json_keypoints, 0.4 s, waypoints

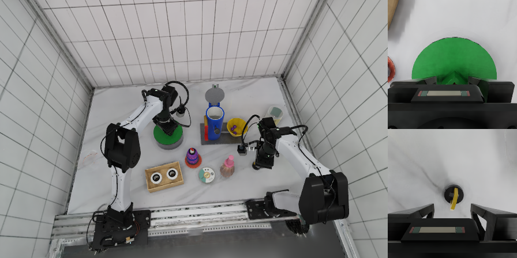R 196 -288 69, 3 0 -100, -96 29 -3, 60. L 377 123 83, -2 1 -100, 77 64 -1, 53. Camera -121 13 933, 50 -2 -86, -7 -100 -2
{"right": {"points": [192.1, -288.5, 189.4, 234.0, -299.7, 70.5, 157.4, -276.2, 68.3]}, "left": {"points": [378.9, 121.2, 202.6, 404.5, 146.0, 82.4, 349.0, 99.3, 82.8]}}

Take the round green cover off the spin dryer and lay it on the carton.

{"right": {"points": [192.0, -288.5, 189.2, 233.9, -299.7, 70.3, 157.1, -276.1, 68.2]}, "left": {"points": [380.4, 119.9, 203.5, 408.9, 142.3, 83.7, 354.0, 96.8, 83.3]}}
